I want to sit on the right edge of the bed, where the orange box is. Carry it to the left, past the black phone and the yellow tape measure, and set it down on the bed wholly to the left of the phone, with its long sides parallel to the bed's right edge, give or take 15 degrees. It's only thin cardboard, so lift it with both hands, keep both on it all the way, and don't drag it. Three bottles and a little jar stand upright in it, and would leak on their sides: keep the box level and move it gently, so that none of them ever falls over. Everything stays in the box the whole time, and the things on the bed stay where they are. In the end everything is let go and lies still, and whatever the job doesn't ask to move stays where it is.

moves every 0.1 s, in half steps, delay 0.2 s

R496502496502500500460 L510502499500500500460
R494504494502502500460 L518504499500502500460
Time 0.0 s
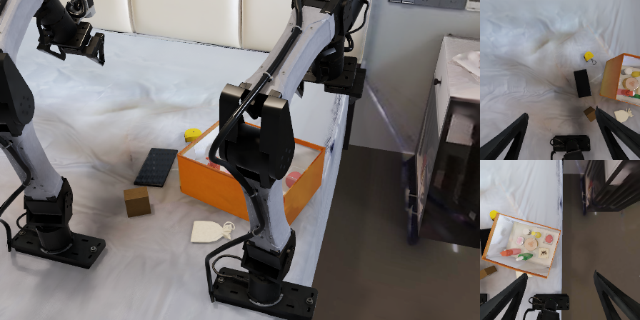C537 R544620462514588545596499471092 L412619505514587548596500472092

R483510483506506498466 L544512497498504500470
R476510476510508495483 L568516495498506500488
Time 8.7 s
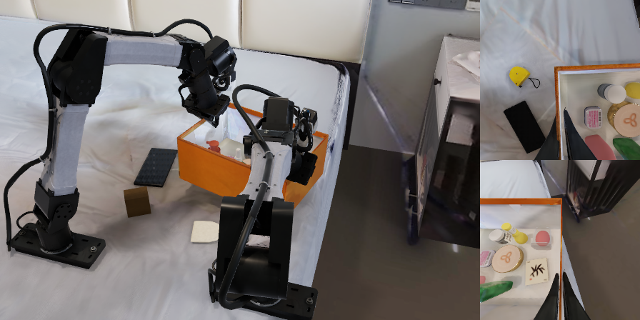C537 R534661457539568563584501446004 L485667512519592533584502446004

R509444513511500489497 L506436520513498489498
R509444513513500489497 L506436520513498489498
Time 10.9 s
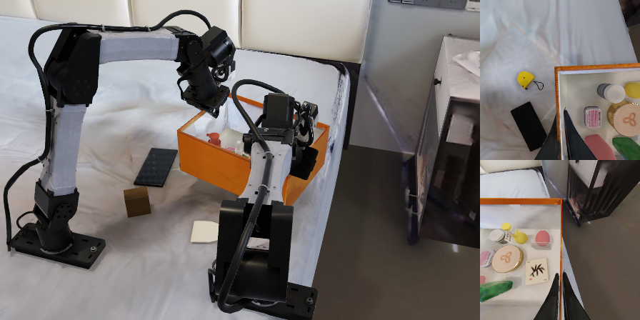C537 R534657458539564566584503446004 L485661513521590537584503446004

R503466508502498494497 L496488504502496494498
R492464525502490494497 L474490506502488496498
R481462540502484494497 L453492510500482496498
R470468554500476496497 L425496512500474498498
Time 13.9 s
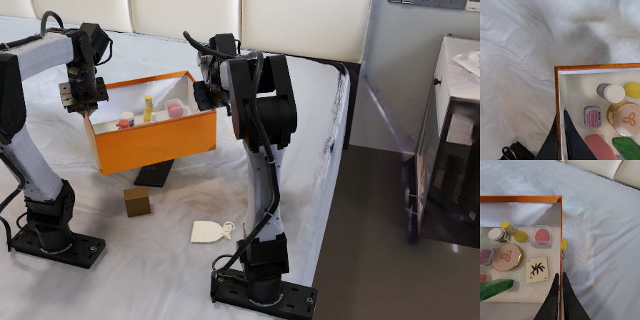C537 R478652517465564569590503543004 L405655505479589541591502542004

R415502537502470496497 L439532461496468496498
R412504535502470496497 L441532458496468496498
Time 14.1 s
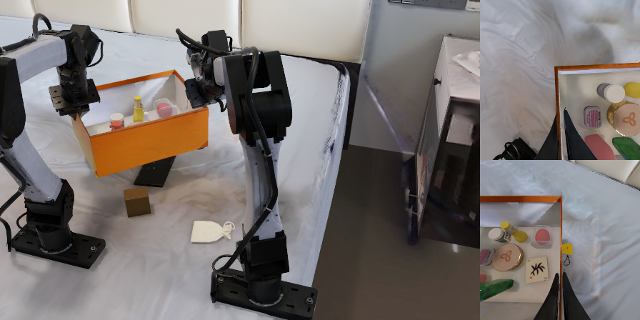C537 R472652520460564565587503550004 L400656502476589539587502549004

R410506533500470496497 L440534456494468496498
R438506523500478496497 L461532469494476496498
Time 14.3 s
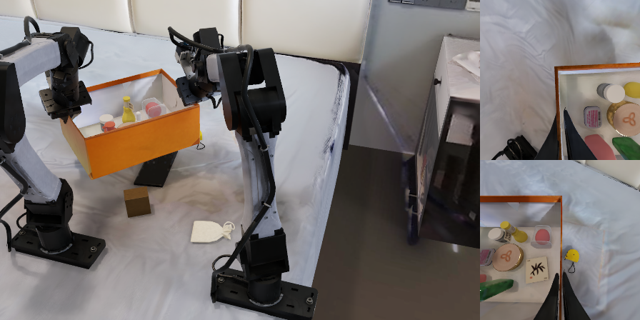C537 R465652523455564562582502557004 L395656500473589538583501556004

R437508521500480496497 L464534471494478496498
R429508520502478496497 L459536467494476496498
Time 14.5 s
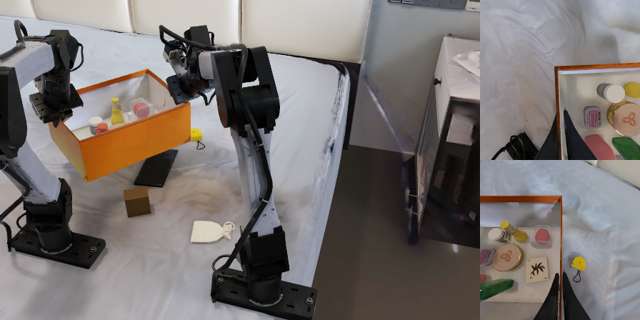C537 R458653525450564559578502563004 L390657497470589535578501562004

R412512525502474496497 L447538458494470496498
R433510519502480496497 L461536467494476496498
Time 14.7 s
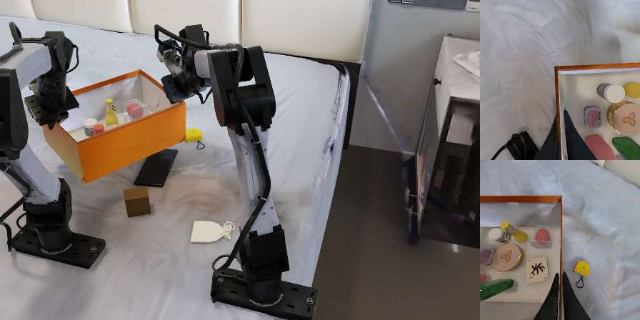C537 R454653526448564556575502567004 L387657495469589534575501566004

R433512517502480496497 L463538469494478496498
R427514516502478496497 L461542467496476494498
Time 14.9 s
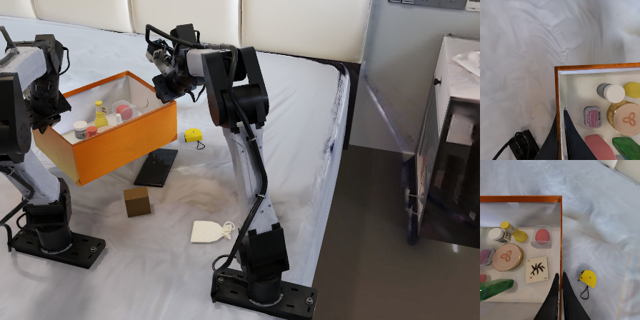C537 R447654528444564552570503572004 L383658492466589532570502571004

R411518519502474496497 L453546460496472494498
R437514513502482496497 L468540470494480494498
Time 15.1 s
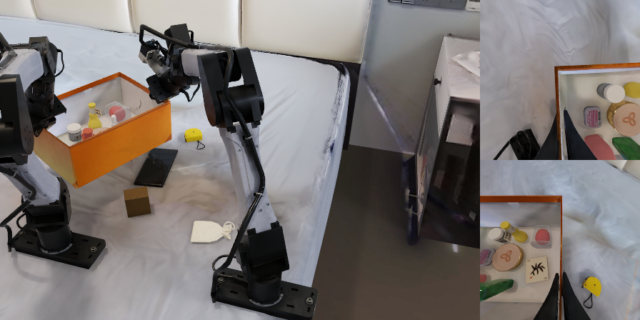C537 R442655529441564549566503575004 L380659489465589530567501575004

R439516511502482496497 L470542472496480496498
R431518511502480496497 L468546470496478494498
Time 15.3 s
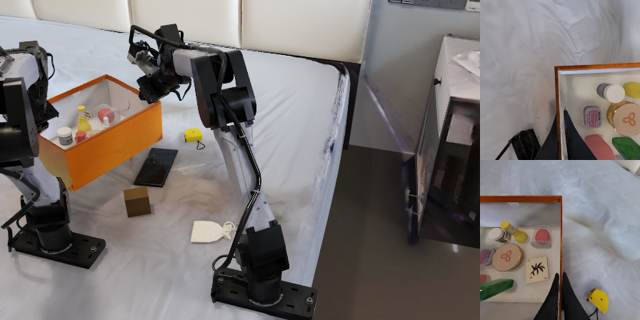C537 R435657530438564545560503580004 L376660486463589527561502579004

R429520510502480498497 L465546469496478496498
R430528503500482498497 L467548466494480496498
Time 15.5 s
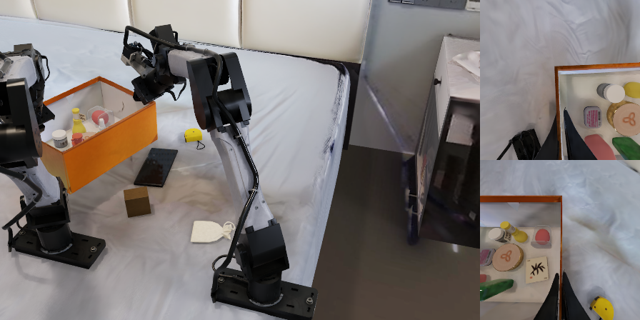C537 R431657531436564542557502582004 L374662484462589526558501582004

R434526503502482498497 L469550468496480494498
R442526504502486498497 L474550474496484494498
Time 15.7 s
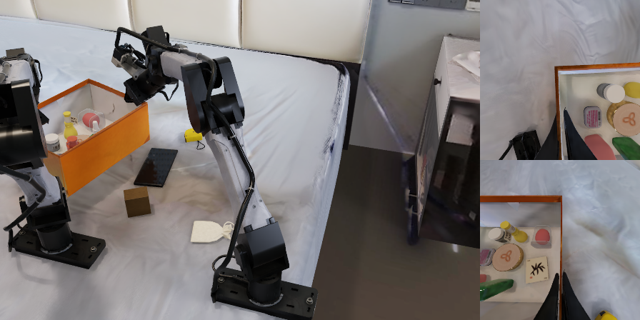C537 R425659532434564539552502585004 L371663482461589523553501585004

R454526502502488498497 L482550479496486494498
R472524500502492496497 L493550485496490494498
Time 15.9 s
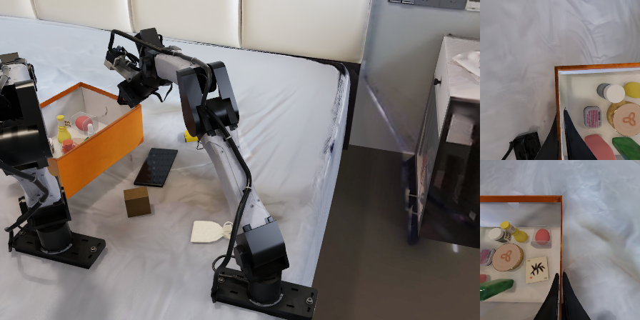C537 R420661532432564536548502588004 L368665480459589522549501587004

R482522501502494496497 L497546488495492492498
R488528501 L501550492495494492498
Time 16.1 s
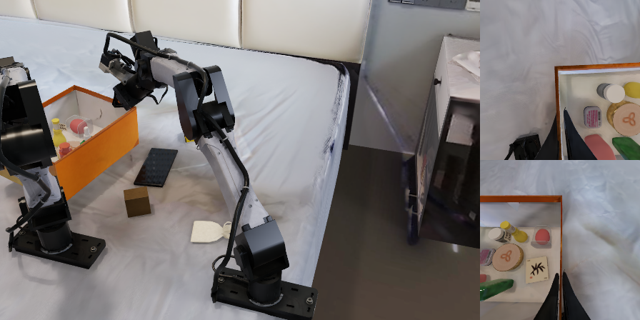C537 R417663532431564534546502589004 L366667479459589521547501588004

R492532501502498496497 L502552494495496492498
R494532498 L504550494495496492498
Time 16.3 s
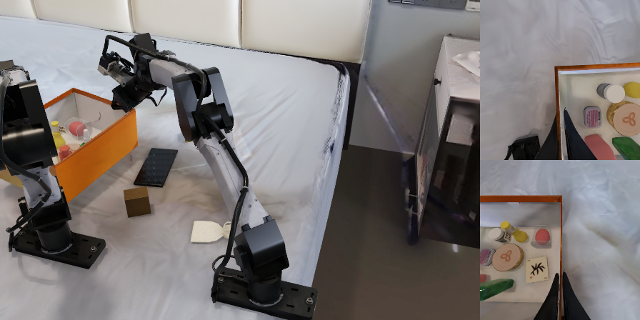C537 R416665532431564533545502589004 L366669478459589520546501589004

R496538494498498494497 L505550488491496491498
R496538494498498494497 L505550490491496491498
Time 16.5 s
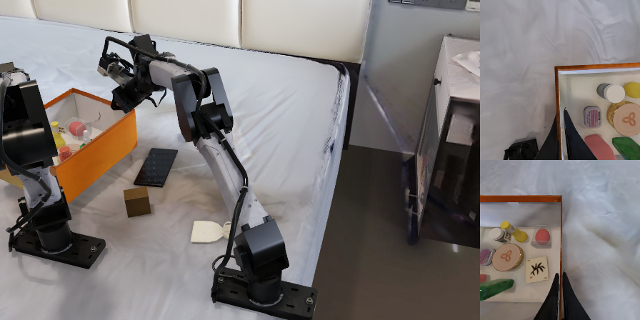C537 R416666533431564534545501589004 L366670479458588521546500589004

R496536496498498494497 L505550492493496490498
R498538496498498494497 L505550492493496490498
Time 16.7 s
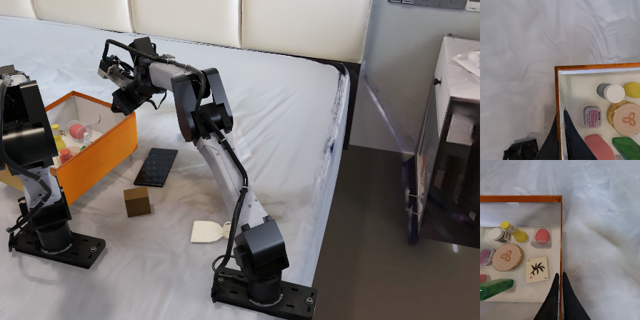C537 R416667532431564533545502589004 L366671478458589521546501589004

R498540494498498494497 L505550490491496491498
R498542494498500494497 L505550490491498491498
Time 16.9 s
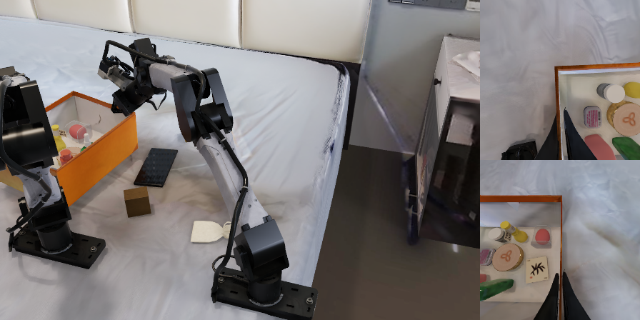C537 R416668533431564534545501590004 L366672478458588521546500589004

R498544494497500492497 L505550490491498491498
R500536496497500492497 L507546491491498491498
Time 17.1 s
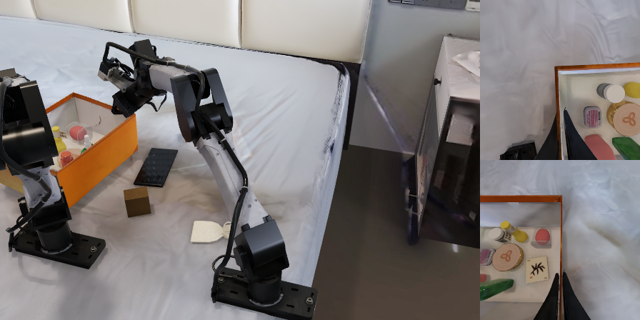C537 R416669532431564533544501590004 L366673478458588521545500589004

R500530498497500492497 L508542493493498490498
R500528498497500492497 L508540493493498490498
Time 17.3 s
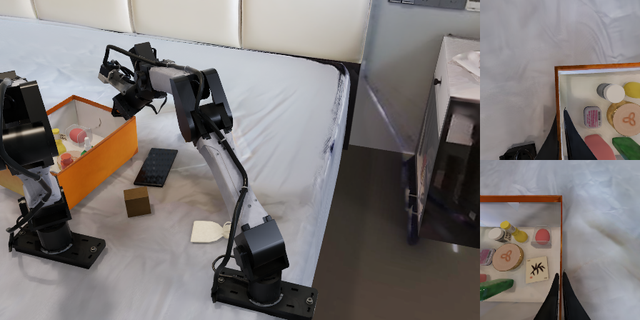C537 R416670532431564533544502590004 L366674478458589521545501589004

R500528498498500494497 L506538494491498491498
R500528498498500494497 L506538494491498491498
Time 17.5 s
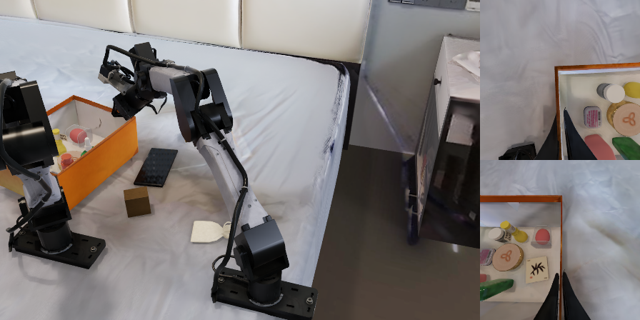C537 R416670532431564533544502590004 L366675478458589521545500589004

R500528498498500494497 L506538494491498491498
R500528496498500494497 L506538494491498491498
R500528496498500494497 L506538494491498491498
R500528496498500494497 L506536494491498491498
R500528496498498494497 L507534489491496491498
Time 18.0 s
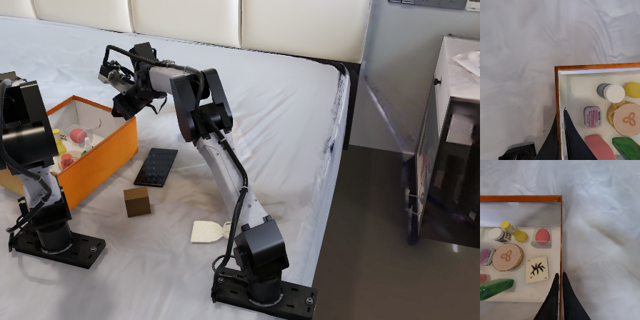C537 R416670532431564533544501590004 L366675478459589521545500589004

R498528494496498494497 L509530485491496493498
R498528494496498494497 L509530485491496493498
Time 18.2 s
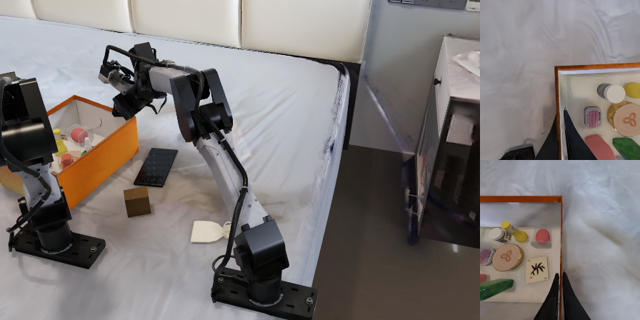C537 R416670533431564534545501589004 L366675479459589521546500589004

R498526494496498494497 L509530485491496493498
R498526494496498494497 L509530485491496493498
R498526494496498494497 L509530485491496493498
R498526494496498494497 L509530485491496493498
R498526494496498496497 L509526485491496493498
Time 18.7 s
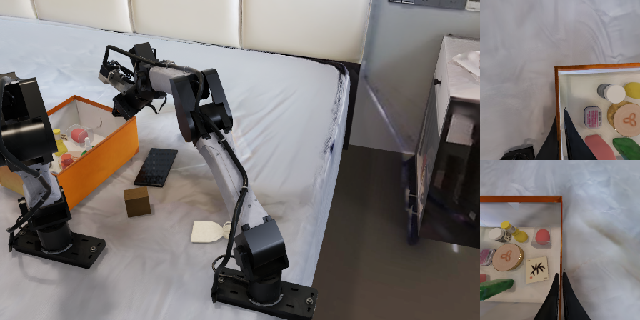C537 R416671533431564534545500589004 L366676479459589521546500589004

R496524494 L507522483494496494498
R497524492 L507520485494496494498
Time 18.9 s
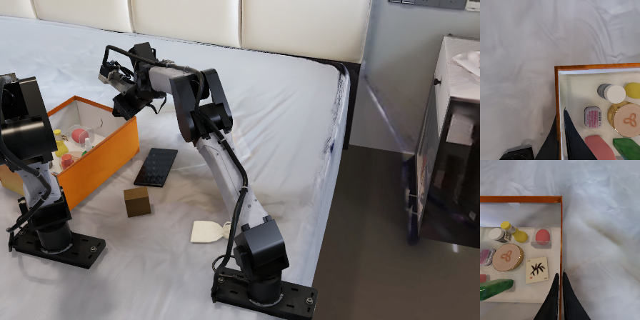C537 R416671533432565535545500589004 L366676479460589521546500589004

R497524492 L507522483494496494498
R496524494496498494497 L505524486491496493498
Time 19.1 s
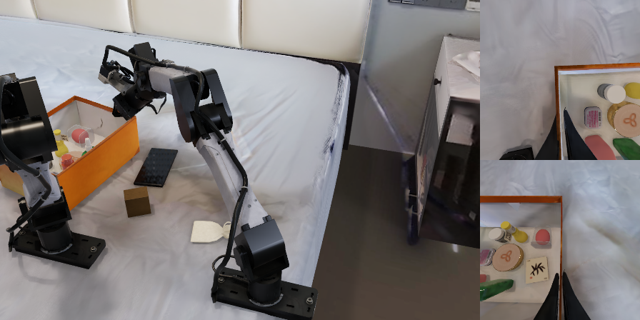C537 R416671533432565535545500589004 L366676479460589521546500589004

R494524496494498494497 L503526488491496491498
R492520499493498492497 L501526490491496489498
R492518501495498492497 L499524492491496489498
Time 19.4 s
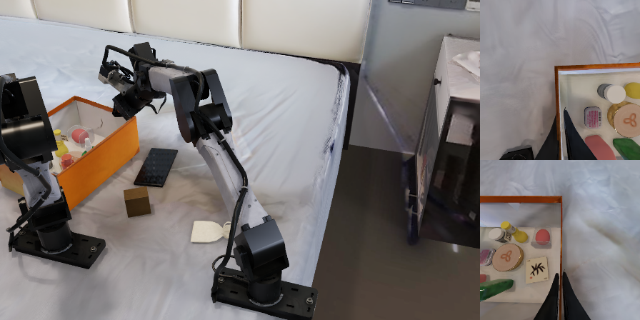C537 R416671533432565534545500589004 L366677479460589521546500589004

R494516502495498492497 L500520494491496491498
R494516500496498494497 L501518492493496490498
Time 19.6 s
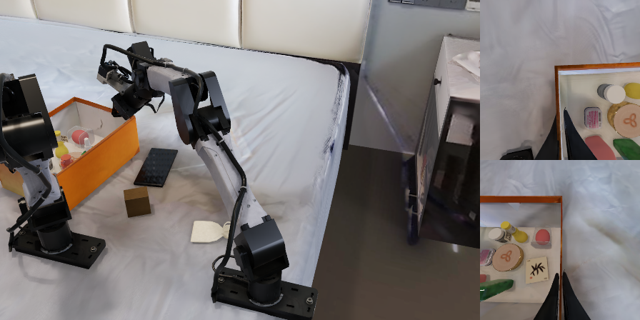C537 R415671533434567534545500589004 L365677480461590520546500589004

R496514500 L501514492493496492498
R498514498 L503512492494496494498
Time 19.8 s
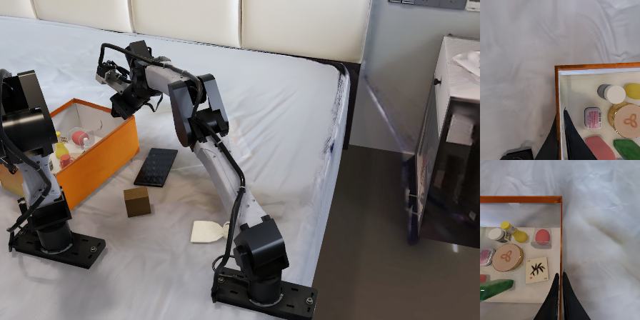C537 R415671534435568533545500589004 L365678480463591519546500589004

R498514496498498498533 L503512492494496494538
R498514496498498498533 L501512492494496494538
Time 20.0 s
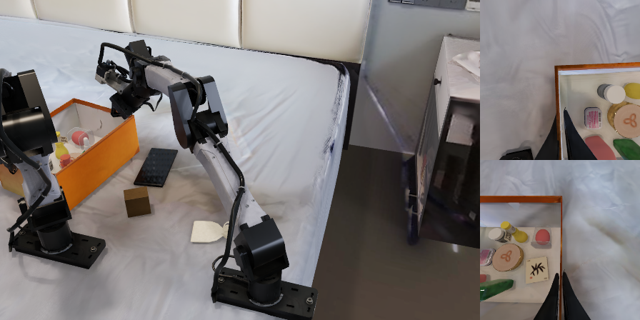C537 R415671534435569533545500589004 L365678480463591519546500589004

R496510496498498500520 L501510492494500494522
R494512494 L502502496496504498500
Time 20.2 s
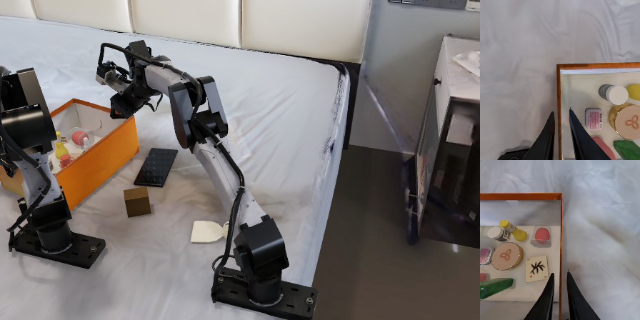C537 R415672534436570533545500589025 L365680479464592517543500590029

R494512494 L504502496496506498500
R494512494 L506502498496508498500
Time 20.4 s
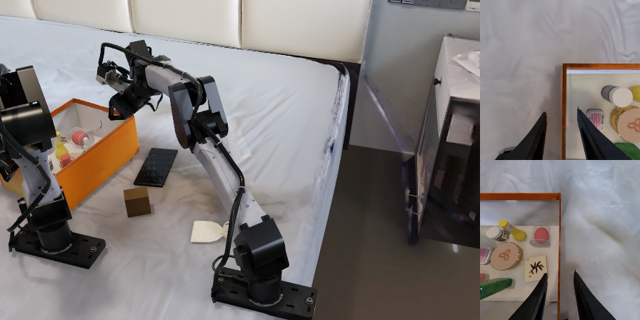C537 R416672534436570533546500589035 L365680479464592516541500591040

R495488492 L508474495496508498500
R497466492 L508446495496508498500
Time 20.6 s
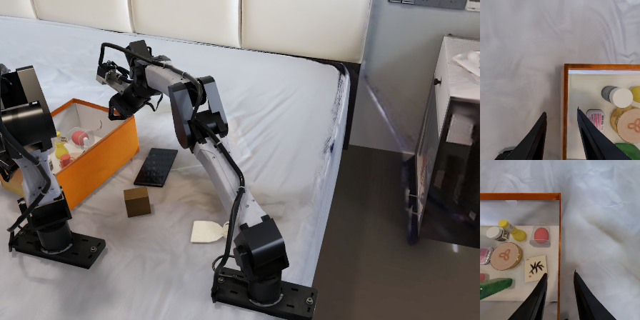C537 R416672534436570533546500589035 L365680479464592516541500591040

R509432489 L518412497500508500500
R517398491506498506500 L524388502506508504500
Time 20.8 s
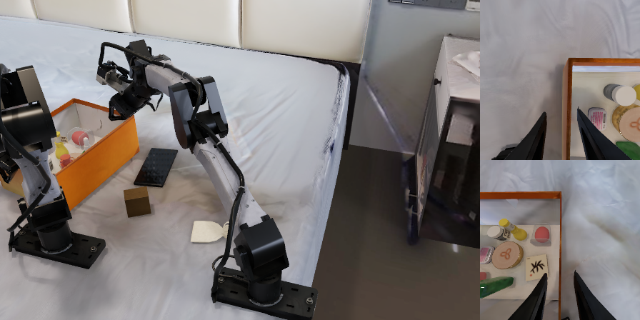C537 R416672533437571531545501589035 L366680477466593513541502591040

R529374490511498507500 L538386495506510506500
R541348487513498511500 L546390492506510506500
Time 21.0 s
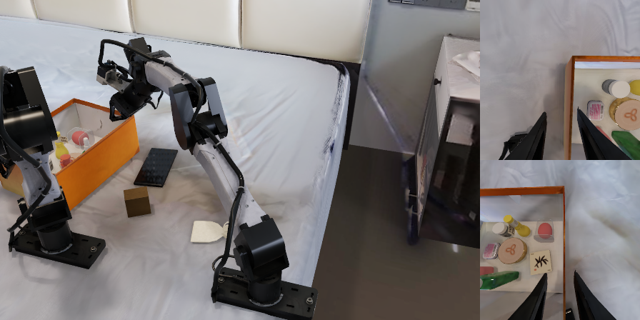C537 R417671531439574528545504589035 L367673476467594512540503592040

R530348496517498513500 L530426496504508506500
R522350498521498516500 L520442496504504506500
